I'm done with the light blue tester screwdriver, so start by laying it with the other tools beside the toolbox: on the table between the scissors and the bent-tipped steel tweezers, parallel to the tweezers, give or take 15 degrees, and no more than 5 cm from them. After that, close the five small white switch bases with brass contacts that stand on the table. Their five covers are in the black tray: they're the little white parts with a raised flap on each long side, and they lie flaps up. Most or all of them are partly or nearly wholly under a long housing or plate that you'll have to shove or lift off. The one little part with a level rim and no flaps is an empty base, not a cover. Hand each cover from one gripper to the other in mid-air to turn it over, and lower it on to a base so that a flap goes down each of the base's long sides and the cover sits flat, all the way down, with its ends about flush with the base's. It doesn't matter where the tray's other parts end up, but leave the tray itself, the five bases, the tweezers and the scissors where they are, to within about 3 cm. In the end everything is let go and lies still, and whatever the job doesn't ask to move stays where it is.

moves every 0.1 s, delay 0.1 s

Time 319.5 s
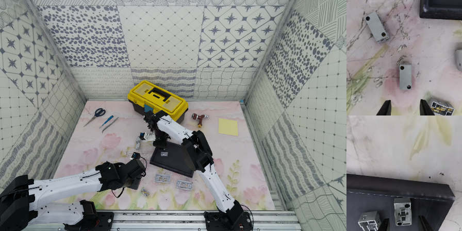C550 R482714371502600498516502599030 L453705323511593536596499473032

R499509501
R499508500
R499504501
R498500503502500502500
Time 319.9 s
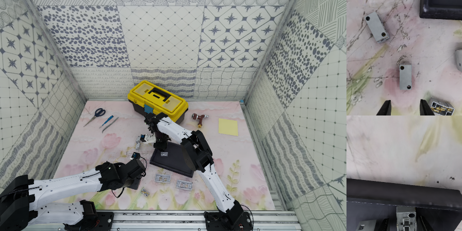C550 R483717370503600497516502599030 L453705323511593536596499473032

R498499503
R498499503
R498499502
R498499502
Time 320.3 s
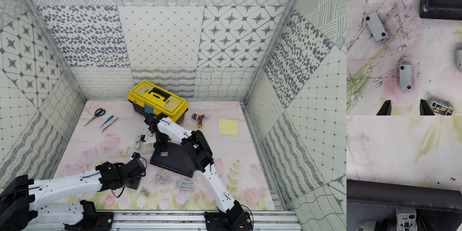C550 R483717370503600497516502599030 L453705323511593536596499473032

R498499502
R498499502
R498499501
R498499501
R499499501
R499499501
R499499501
R499499501
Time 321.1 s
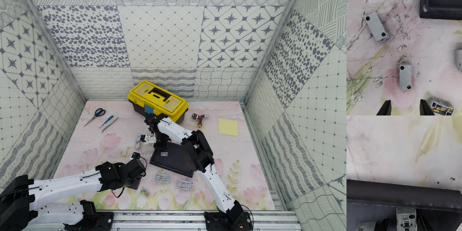C550 R483717370502600498516502599030 L453705323511593536596499473032

R499499501
R499499501
R499499501
R499499501
R499499501500500501482
R499499501500500501482
R500499499500500500490
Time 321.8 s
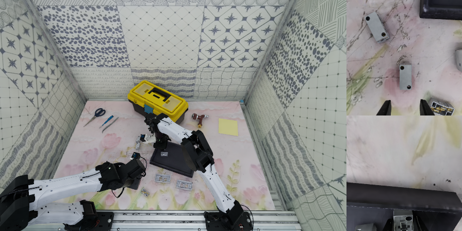C550 R482717371501600500516500599021 L453705323511593536596499473032

R503499496498500499492
R503499497498500499492
R503499497498500499492
R503487496
R503476495
R505476489
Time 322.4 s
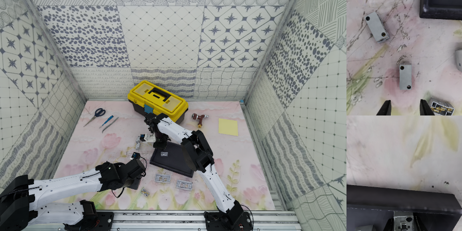C550 R482717371501600499516501599020 L453705323511593536596499473032

R505479486
R506485483
R503494488
R498501497503501502490
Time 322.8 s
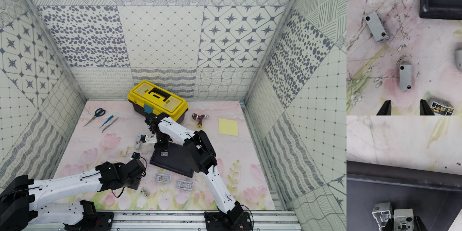C550 R484713366502600497515503599020 L453705323511593536596499473032

R497505501503501502490
R497505503503501502490
R496501504503501502490
R496504504503501502490
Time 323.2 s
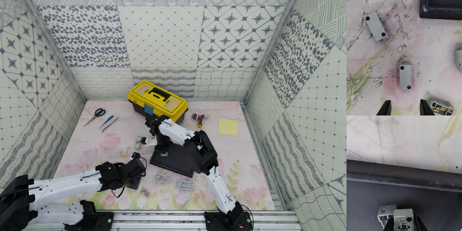C550 R485714364502600497516503599020 L453705323511593536596499473032

R496507504
R497508503
R497508503
R497508503
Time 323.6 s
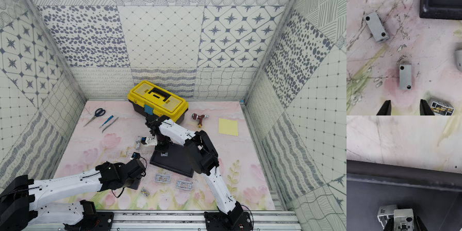C550 R485714364501600498516502599020 L453705323511593536596499473032

R497508503
R497508503
R497508503
R497508503
R497508503
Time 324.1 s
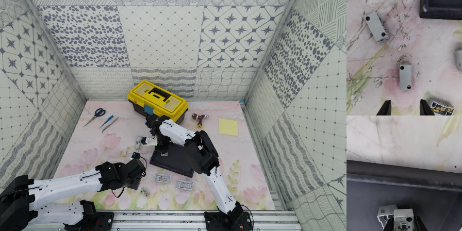C550 R485714364501600498516502599020 L453705323511593536596499473032

R497507503
R497507503
R497508503
R497507503
R497507503
R497507503
R497507503501500500514
R497507503501500500510
R497507502500500500507
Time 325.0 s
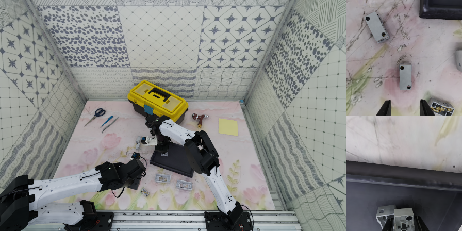C550 R485714365501600500516500599026 L453705323511593536596499473032

R497507498
R497507498
R497507498
R497489498499503500500
R497472498499507500500
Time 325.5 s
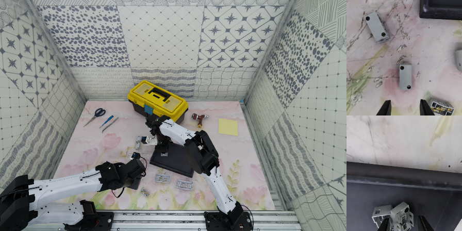C550 R485714366501600500517500599030 L453705323511593536596499473032

R497473498499514500500
R500476497499520500500
R507485495497524498500
R510488495497527497500
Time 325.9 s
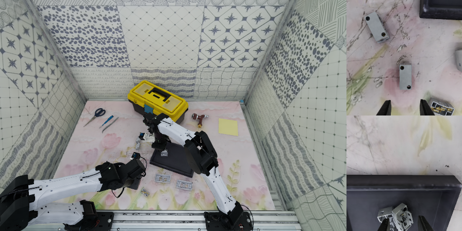C550 R481711366498600501532500595030 L453705323511593536596499473032

R509488496498528497500
R508488498499528498500
R508488498499528498500
R507488498500528498500
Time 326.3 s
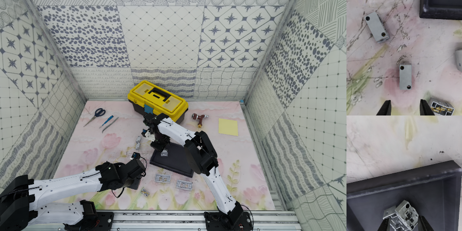C550 R482711365499600499553501585030 L453705323511593536596499473032

R508488498500529497500
R508488498500529497500
R508488498500529497500
R508488499500529497500
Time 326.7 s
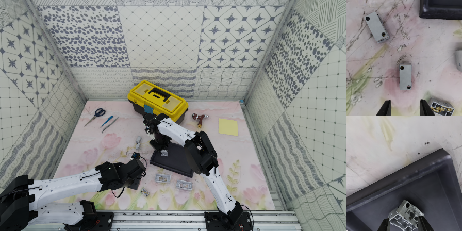C550 R481711365499600499574502568030 L453705323511593536596499473032

R509489499500528497500
R509489498500528497500
R509489498500528497500
R509489498500529497500
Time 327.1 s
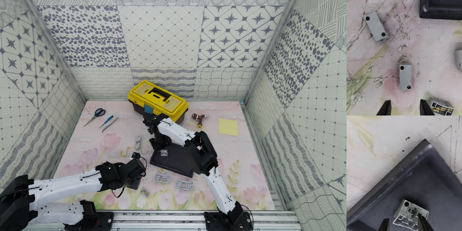C550 R481711365499600499589502545030 L453705323511593536596499473032

R509489498500529497500
R509489498500529497500
R509489498500528497500
R509489498500528497500
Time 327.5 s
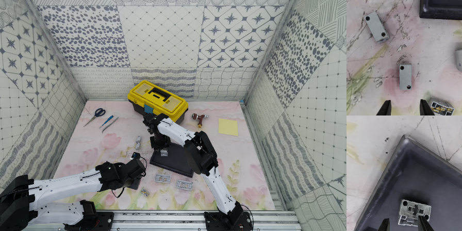C550 R481711365498600499599502516030 L453705323511593536596499473032

R509489498500528497500
R509489498500529497500
R509489498500521497500
R510489498500513496500
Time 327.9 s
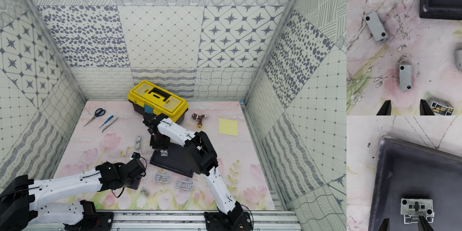C550 R481711364498600498599502490030 L453705323511593536596499473032

R510489498500507496500
R510489499500503496500
R510489499501501496500
R510489499501501496500
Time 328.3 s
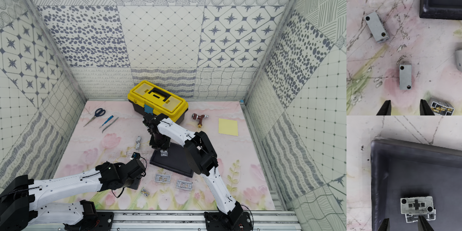C550 R481711364498600498599502485030 L453705323511593536596499473032

R509489500501500497500
R507489502
R504490503
R502490504
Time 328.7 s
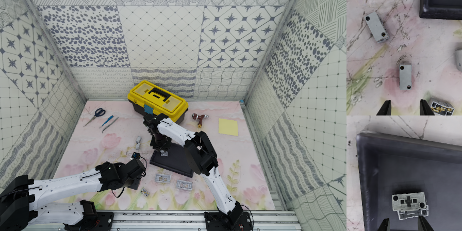C550 R483710363501600496599498484030 L453705323511593536596499473032

R500491504
R499492504
R499494503
R499497502
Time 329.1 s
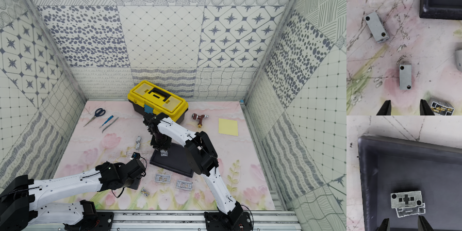C550 R483708363501600498599498484030 L453705323511593536596499473032

hold
hold
R500502501
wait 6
R501503503506499499523
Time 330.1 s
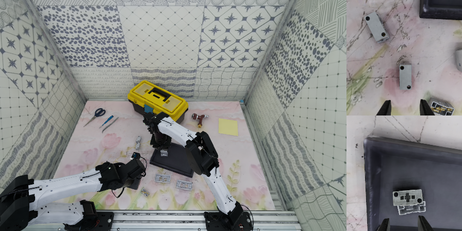C550 R483708364501600499599499485030 L453705323511593536596499473032

R503504507513497499523
R506510508517496498512
R503510508518495499500
R497507509516496500500
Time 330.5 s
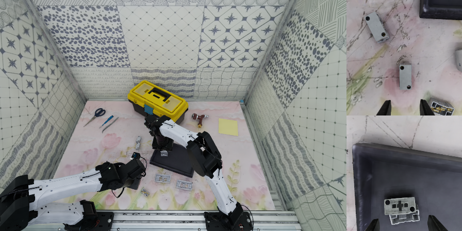C550 R486710364503600507599498486052 L453705323511593536596499473032

R495507508511497501500
R496507506507498501500
R498505503505499500500
R500505501503499500500
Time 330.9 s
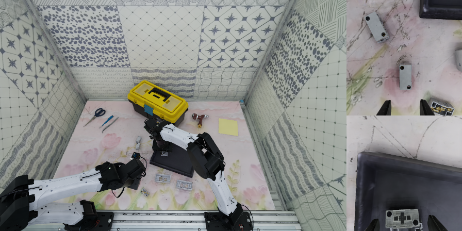C550 R485713366503599517599499489052 L453705323511593536596499473032

R500506500
R500508499
R501509498
R502507498
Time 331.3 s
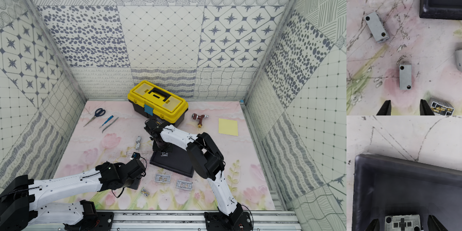C550 R485715366502598518599500489052 L453705323511593536596499473032

R502505498
R502503498
R501502498
R502502498
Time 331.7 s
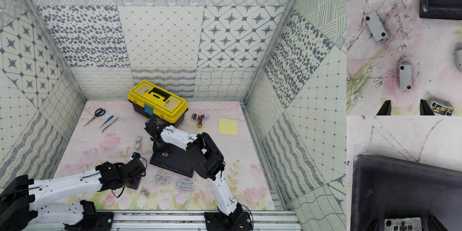C550 R485716366502598518599500490052 L453705323511593536596499473032

R502502497
R502502497
R501501498
hold
R498498500
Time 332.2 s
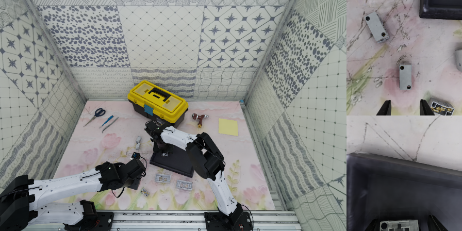C550 R486717366503598518599499490052 L453705323511593536596499473032

hold
hold
hold
hold
R499499501500501500477
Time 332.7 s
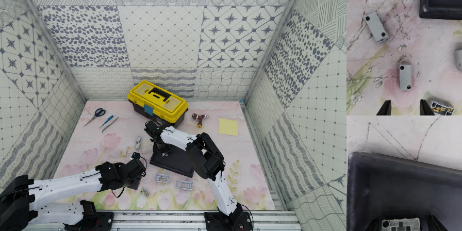C550 R486716366503598519599499490052 L453705323511593536596499473032

R498498501500500500477
R498498501500500500488
R497498502500501500494
R497498502500501500494
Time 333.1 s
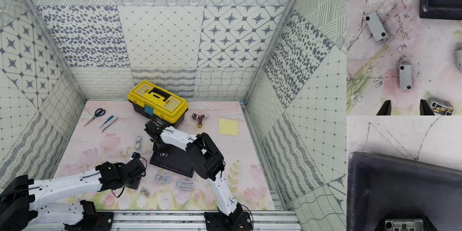C550 R486716366503598519600499490036 L453705323511593536596499473032

R498498502500501500494
R498500501500500500504
hold
hold
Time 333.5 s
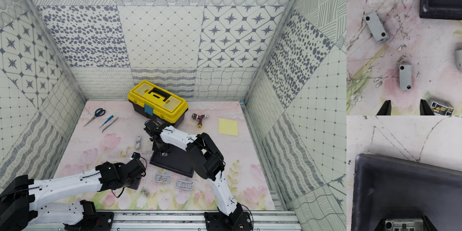C550 R485715366502598519600499490036 L453705323511593536596499473032

hold
R500502500
R501503500
R501503500
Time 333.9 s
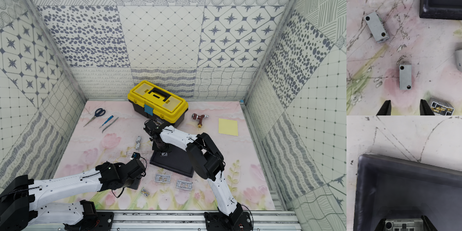C550 R485715366502598519600500490036 L453705323511593536596499473032

R501503500
R501503500
R501503500
R501503500
R501503500
R501503500
R506493498503500500500
R511484497507500499500
R521485493514500499500
R527482492521500500500
R528482494526500501500
R524485500527500502500
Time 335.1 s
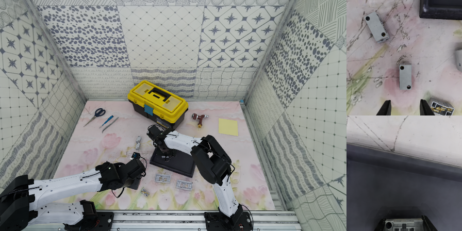C550 R495715360508595530599495491036 L453705323511593536596499473032

R514487507524500504500
R511490508521500504500
R507491508519500504500
R506491506517500503500
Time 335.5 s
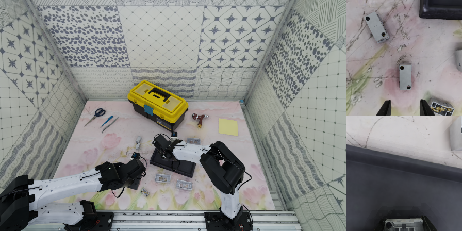C550 R501715359509589545599495490036 L453705323511593536596499473032

R504490506515499503500
R501488507512499504500
R500490506509499504500
R498493505507499503500
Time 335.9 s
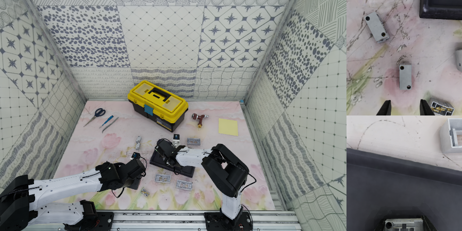C550 R503716359509584554599496490036 L453705323511593536596499473032

R498494504505500503500
R499497502504500502500
R500500501503499502500
R501501500503499501500
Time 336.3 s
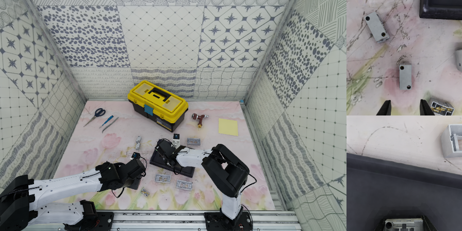C550 R502716361507582556599498490036 L453705323511593536596499473032

hold
hold
hold
hold
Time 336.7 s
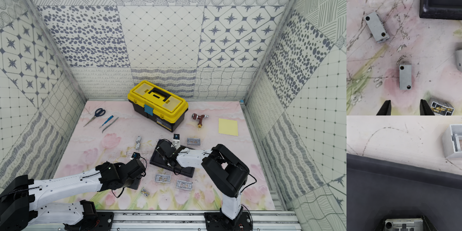C550 R502716361507582557599499490036 L453705323511593536596499473032

hold
R500498500
hold
R500498500
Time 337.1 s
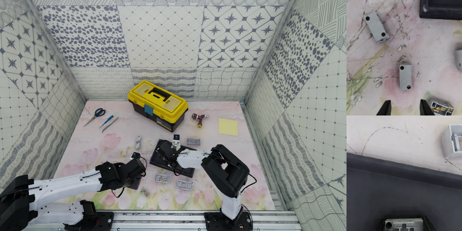C550 R502716360507581558600498490036 L453705323511593536596499473032

hold
hold
hold
hold
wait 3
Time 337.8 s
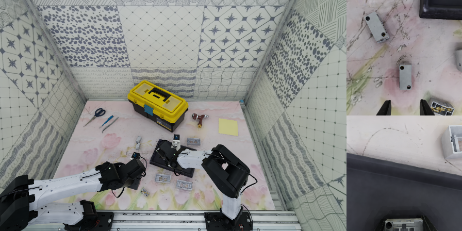C550 R502716360507581558600499491036 L453705323511593536596499473032

hold
hold
R500500500500500501514
R500500500500500501513
R500500500500500501509
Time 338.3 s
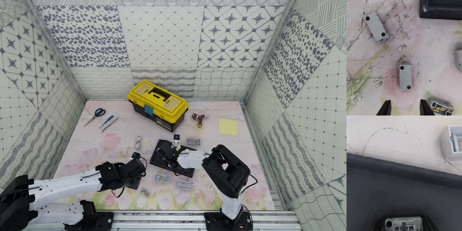C550 R502716360507581558600498491044 L453705323511593536596499473032

hold
hold
hold
R498483500496500501500
R498466500492500501500
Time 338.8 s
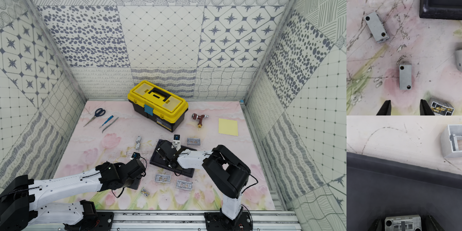C550 R503716360506582557600498491048 L453705323511593536596499473032

R497467500485500501500
R498477500480501502500
R504497494473500499500
R507510487468499497500
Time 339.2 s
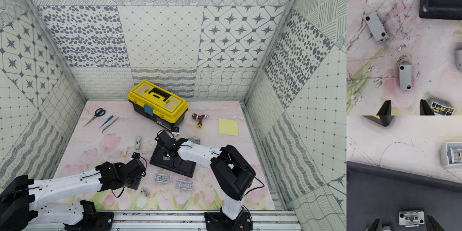C550 R500705363502587550599504490048 L453705323511593536596499473032

R506516484466498496500
R505516482465498497500
R504513482466497498500
R504511482466498498500
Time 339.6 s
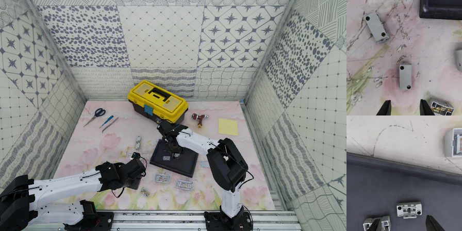C550 R500705362501597524599502489048 L453705323511593536596499473032

R504510483474498498500
R505509483482498497500
R506508483488498497500
R504507489492499498500
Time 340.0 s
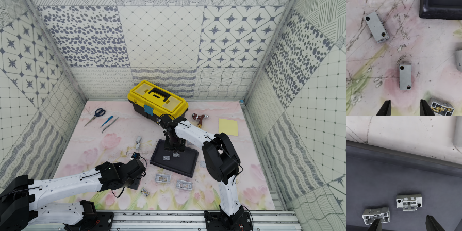C550 R501706360499600504599501490048 L453705323511593536596499473032

R502507494494499498500
R502506495495499498500
R502506497496500498500
R501504499
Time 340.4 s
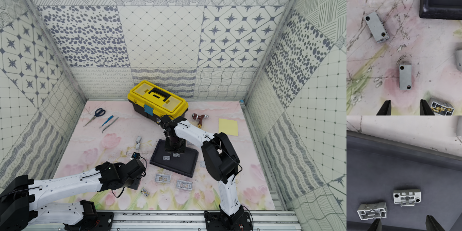C550 R501708358500600500600500491048 L453705323511593536596499473032

hold
hold
hold
hold
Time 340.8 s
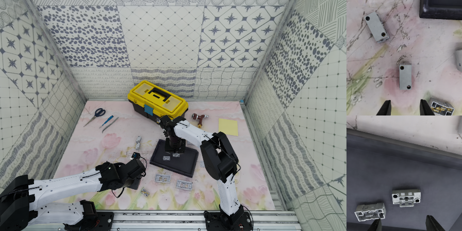C550 R501708358500600499600500491048 L453705323511593536596499473032

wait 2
R501507502
R502513504
R502517505
R502518505
R502516502
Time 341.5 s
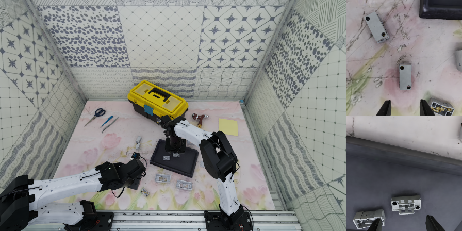C550 R501711360500600499599500490048 L453705323511593536596499473032

R503515499
R503514497
R503512497
R503512497
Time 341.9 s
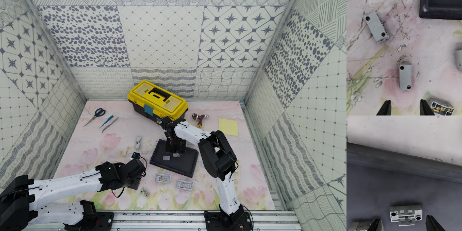C550 R502713360500600499600500490048 L453705323511593536596499473032

R503513497
R504513496
R503511496
R502508497
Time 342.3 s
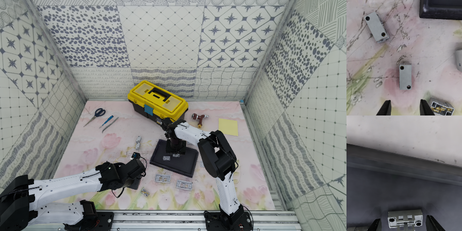C550 R502715360500600499600500490048 L453705323511593536596499473032

R502506497
R502506497
R503506497
R502505497
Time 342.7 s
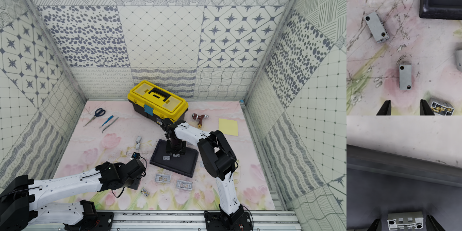C550 R502716360500600499600500490048 L453705323511593536596499473032

R501503498
hold
hold
hold
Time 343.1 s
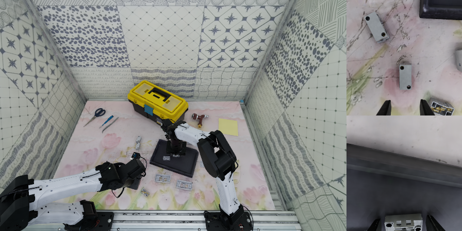C550 R502717359500600499600500490048 L453705323511593536596499473032

R501500499499500500481 L500500500500500500512
R501500499499500500481 L500500500500500500512
R501500499499500500490 L500500500500500500506
R501500499499500500494
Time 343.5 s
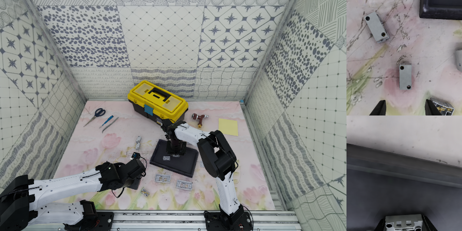C550 R502717359500600499600500491036 L453705323511593536596499473044

R501500500500501500494
R500500499500501500494
R499481499502498502504 L502484503499499496500
R498463499504496504500 L504468506499499492500
R496460499508491508500 L509467512499498484500
R492460501514488513500 L510474517498497479500
